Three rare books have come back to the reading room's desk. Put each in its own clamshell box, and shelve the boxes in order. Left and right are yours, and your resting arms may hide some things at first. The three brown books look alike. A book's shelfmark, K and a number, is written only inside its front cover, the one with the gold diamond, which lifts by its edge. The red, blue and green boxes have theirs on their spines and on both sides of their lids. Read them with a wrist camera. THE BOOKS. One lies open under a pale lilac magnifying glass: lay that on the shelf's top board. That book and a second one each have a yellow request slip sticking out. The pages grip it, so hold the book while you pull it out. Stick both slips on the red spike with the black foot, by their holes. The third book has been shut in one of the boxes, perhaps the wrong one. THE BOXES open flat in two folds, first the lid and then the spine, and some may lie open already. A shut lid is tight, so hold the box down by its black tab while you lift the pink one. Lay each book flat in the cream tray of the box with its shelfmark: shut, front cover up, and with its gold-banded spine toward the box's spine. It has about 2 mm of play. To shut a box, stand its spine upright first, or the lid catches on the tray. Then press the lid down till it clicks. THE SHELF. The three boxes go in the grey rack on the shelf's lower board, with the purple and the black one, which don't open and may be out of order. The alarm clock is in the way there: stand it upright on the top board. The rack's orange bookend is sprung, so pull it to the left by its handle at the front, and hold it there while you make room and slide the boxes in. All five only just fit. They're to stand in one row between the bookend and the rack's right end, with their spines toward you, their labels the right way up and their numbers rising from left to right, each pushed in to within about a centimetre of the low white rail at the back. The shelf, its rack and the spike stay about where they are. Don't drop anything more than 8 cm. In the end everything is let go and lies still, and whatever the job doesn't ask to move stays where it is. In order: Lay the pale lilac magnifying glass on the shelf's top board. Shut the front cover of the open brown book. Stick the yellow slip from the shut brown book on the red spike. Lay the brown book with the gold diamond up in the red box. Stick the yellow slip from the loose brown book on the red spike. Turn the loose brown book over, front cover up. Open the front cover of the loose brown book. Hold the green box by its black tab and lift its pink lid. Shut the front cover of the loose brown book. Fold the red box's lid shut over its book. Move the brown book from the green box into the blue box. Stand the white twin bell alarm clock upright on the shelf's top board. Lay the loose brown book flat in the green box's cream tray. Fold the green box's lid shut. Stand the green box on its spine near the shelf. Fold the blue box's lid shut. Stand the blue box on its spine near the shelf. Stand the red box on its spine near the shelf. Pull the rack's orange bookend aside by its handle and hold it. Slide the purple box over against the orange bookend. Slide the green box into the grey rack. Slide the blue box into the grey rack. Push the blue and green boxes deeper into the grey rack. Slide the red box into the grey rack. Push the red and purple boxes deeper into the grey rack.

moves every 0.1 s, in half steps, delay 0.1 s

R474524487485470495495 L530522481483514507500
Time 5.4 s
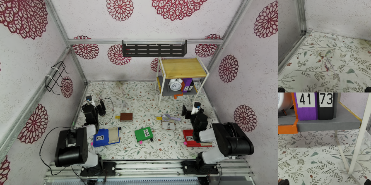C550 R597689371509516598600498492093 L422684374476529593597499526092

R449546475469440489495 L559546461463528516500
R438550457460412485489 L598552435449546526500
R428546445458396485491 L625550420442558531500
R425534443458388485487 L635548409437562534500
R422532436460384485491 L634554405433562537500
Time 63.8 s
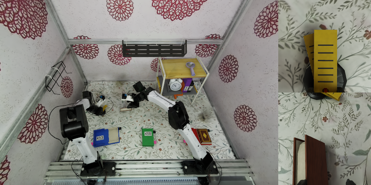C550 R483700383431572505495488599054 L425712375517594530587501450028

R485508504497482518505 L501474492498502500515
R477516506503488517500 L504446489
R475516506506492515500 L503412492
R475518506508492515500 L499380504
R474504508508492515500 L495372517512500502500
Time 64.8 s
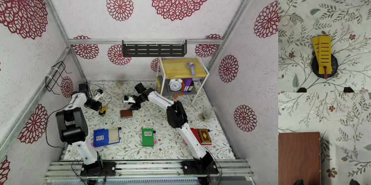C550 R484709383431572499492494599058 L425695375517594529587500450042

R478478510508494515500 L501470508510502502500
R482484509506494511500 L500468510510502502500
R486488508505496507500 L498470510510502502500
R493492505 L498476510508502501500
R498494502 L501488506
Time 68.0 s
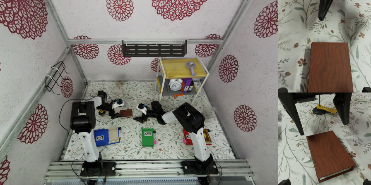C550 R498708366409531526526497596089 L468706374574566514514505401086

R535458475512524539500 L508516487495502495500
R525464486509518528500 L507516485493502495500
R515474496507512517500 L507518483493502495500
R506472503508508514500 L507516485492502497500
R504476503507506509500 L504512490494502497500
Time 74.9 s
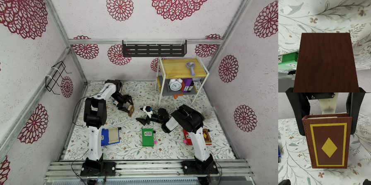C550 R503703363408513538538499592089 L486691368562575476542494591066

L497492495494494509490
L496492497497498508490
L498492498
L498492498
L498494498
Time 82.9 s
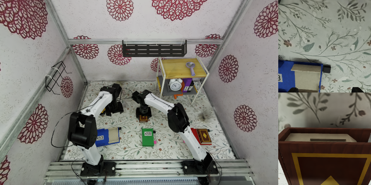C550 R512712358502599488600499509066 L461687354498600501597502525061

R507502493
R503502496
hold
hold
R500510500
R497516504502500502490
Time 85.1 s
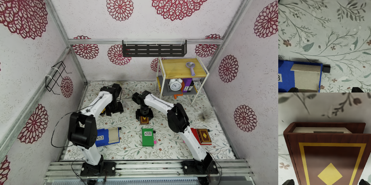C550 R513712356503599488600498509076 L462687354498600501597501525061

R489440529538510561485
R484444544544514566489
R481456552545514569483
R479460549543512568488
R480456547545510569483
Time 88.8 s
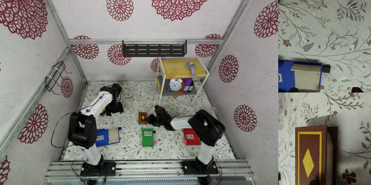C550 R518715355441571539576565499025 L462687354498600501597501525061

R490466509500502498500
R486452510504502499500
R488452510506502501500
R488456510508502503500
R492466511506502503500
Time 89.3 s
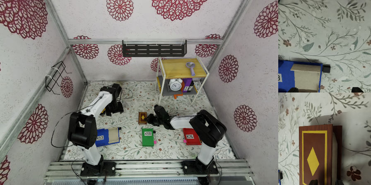C550 R517713355442572538577564498025 L462687354498600501597501525061

R492472511506502501500
R492472511506502501500
R492470513506502501500
R492472511506502503500
R495480507
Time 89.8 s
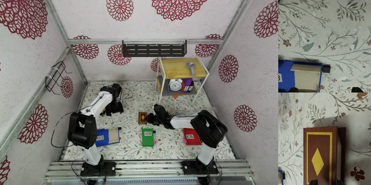C550 R517711356442572539577564498025 L462687354498600501597501525061

R497490504
R497496504
R498498502
hold
hold
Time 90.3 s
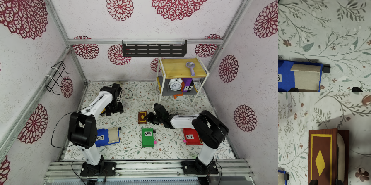C550 R517709357442571540577564498025 L462687354498600501597501525061

hold
R496488499498502498500
R490476496496504497500
R478462498
R468456499500502502500
R462462500499502506500
R458472499498502510500
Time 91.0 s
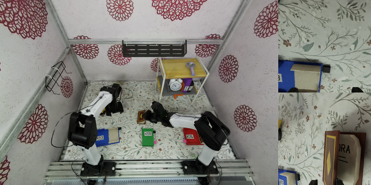C550 R510701357440569541575566499025 L462687354498600501597501525061

R460486497496500510500
R460498497497498508500
R474510500
R486520500
R496524501
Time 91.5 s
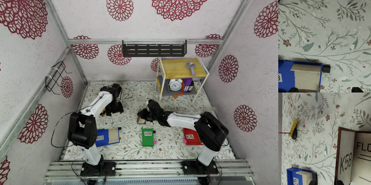C550 R504696357436565541571570500025 L462687354498600501597501525061

R498524500
R498524500
R498524502
R500520500
R500512500
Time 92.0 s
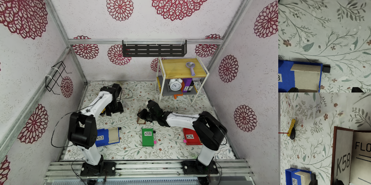C550 R504698357437566541572569499025 L462687354498600501597501525061

hold
hold
hold
hold
hold
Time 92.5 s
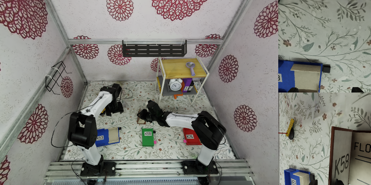C550 R503699357437566541572569499025 L462687354498600501597501525061

R514524502502514474500
R527546507506528450500
R542546503507526436506
R561544498506522430506
R581540502502516438500
R587538501503508446500
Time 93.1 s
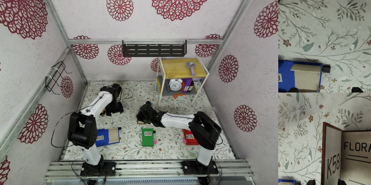C550 R505703357460578548587549494030 L462687354498600501597501525061

R581552502501506458500
R569560500500504465500
R557572498499504471500
R550582494497504471500
R542564493496502477500
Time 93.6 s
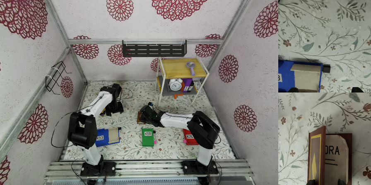C550 R512710357472583549593536494030 L462687354498600501597501525061

R534540492495502483500
R533516487494500485500
R533496485494498487500
R532474481500490488500
R523450482506480491500
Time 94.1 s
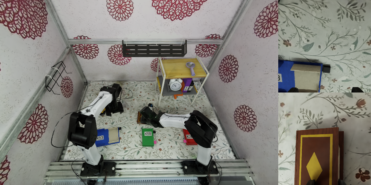C550 R513712356475584548595531494030 L462687354498600501597501525061

R525438462520452487500
R530442440530428481500
R543460416535410471500
R538466409540400470500
R534472404542394471500
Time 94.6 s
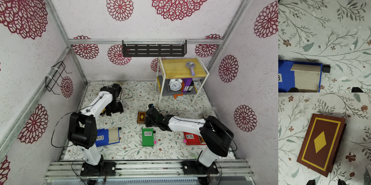C550 R519704348466580549593523528030 L462687354498600501597501525061

R529476401543392471500
R529488401543390471500
R531500400543390471500
R533514398543390471500
R536526397541392472500
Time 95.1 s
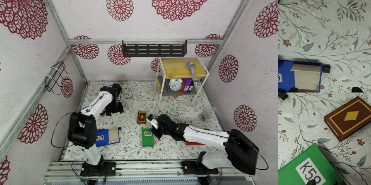C550 R526700331449575541559495581030 L462687354498600501597501525061

R531528402539400476500
R528528409536408480500
R524538433518434487500
R524552453504458490500
R521544471497478493500
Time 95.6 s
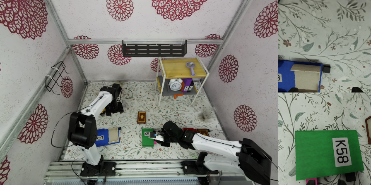C550 R530704318439574527509473596030 L462687354498600501597501525061

R514528480496488497500
R508510487498492500500
R506508489498494502500
R510510490
R510510488
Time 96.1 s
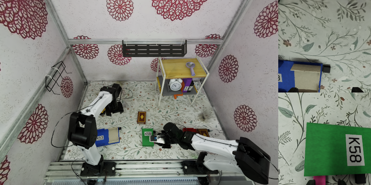C550 R531707316438575523502473596030 L462687354498600501597501525061

R510510490
R505504493
R503500496
hold
hold
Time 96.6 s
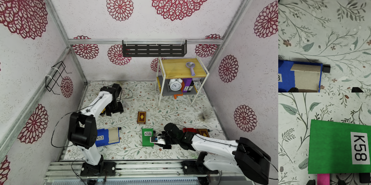C550 R532708315438576521501474597030 L462687354498600501597501525061

R504502499
R504504499
R502504498
hold
hold
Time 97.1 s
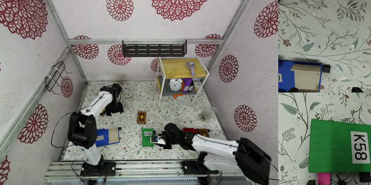C550 R532708315438576521501474597030 L462687354498600501597501525061

hold
L530506493496496497494
L559510486495492495494
L604520475491492494486
L631524469487492492489
L645524470487492492484
L649520472490490490490
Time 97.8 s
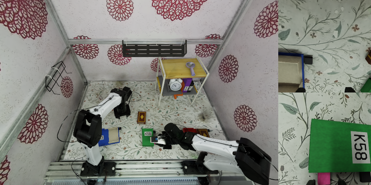C550 R532708314438576521501474597030 L478691350499600495598502522043

L647518470489488492484
L645518468487488492489
L643518468487488494484
L642520465485490493490
L638518467485492493488
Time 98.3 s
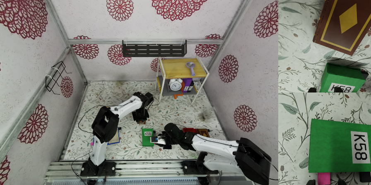C550 R532708314438576521501474597030 L511697343503599487598500521015

L636518466485494493493
L609526470483494495490
L584534474481496495495
L534542477480496499500
L504546487479496503500
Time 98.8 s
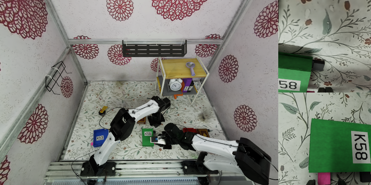C550 R532708314438576521501474597030 L532704338506598480598498519000

L493530493486496502500
L492518497490496500500
L494510499494496501500
L498506500
L498506502
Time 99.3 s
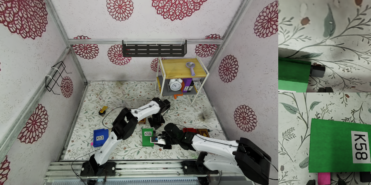C550 R532708314438576521501474597030 L532708337505597474598500520000

L498506502
L498506502
L498506502
hold
hold
hold
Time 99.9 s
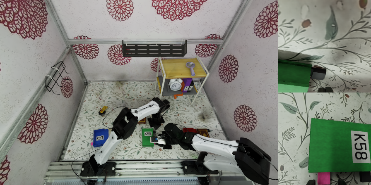C550 R532708315438576521501474597030 L532708337505596473598501521000

hold
R493514505495498507500 L500510498496502497509
R484528509489498514500 L501522494492502497500
R489538506488498512500 L499532494492502497500
R489532502492498511500 L497538493492502499500
R488508500498496510500 L495534493
R490498500501496508500 L495528493498504500500
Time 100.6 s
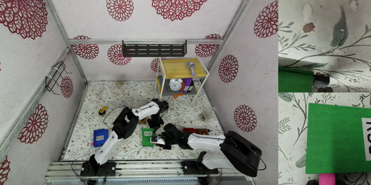C550 R533717315439577516502481598030 L531713336505595468598502522000

R492492499499498508500 L497518495
R494494497499498506500 L498512498
R495494495 L498512498
R495494495 L498512498
R495494495499498504495 L498512498
R494494497499498504495 L498512498
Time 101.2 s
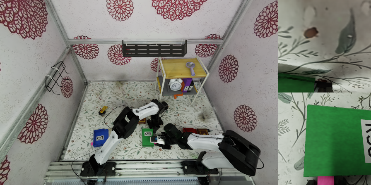C550 R533717316438576517502480598028 L530714335506594467597502523000

R494494497499498504495 L498512498
R496496497499498504495 L498512498
R496496497499498504495 L498512498
R498498500500500502495 L498512498
R498498500500500502495 L498512498
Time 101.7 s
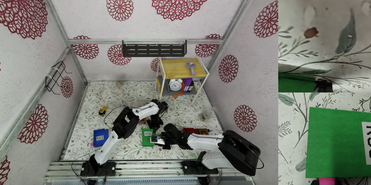C550 R532716315436575516502481598020 L530714335506594467597502523000

R498498498500500500495 L498512498
R500498500498500500495 L498512498
R500498500498500500495 L498512498
R504502499498500498509 L498512498
R507506493497500495500 L498512498
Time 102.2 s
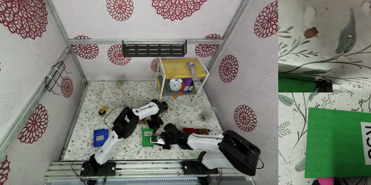C550 R532716315436575516502480598018 L530714335506594467597502523000

R509496493495502491500 L498512498
R512484492494502487500 L498512498
R511472496495504483500 L498512498
R509466497495506481500 L496512499504506501500
R502458500497506479500 L496512501504506501500
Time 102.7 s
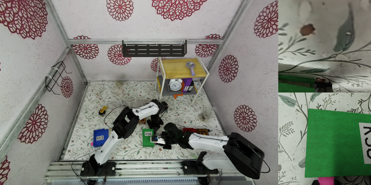C550 R533713315440578515502482598019 L531714335507594466597501523000

R496452501497508479500 L494512501504504503500
R479442503501504484500 L494512501504504503500
R467434505502502490500 L494512501504504503500
R475450504 L494512501504504503500
R483468503 L492512501503504505500
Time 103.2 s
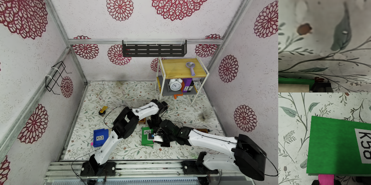C550 R530704315447583517501481598019 L531714335508594466598500522000

R493488503 L494512501503504505500
R491488505 L494512501503504505500
R491488505 L494512501503504505500
R491488505 L494512501503504505500
R491488505 L493512503
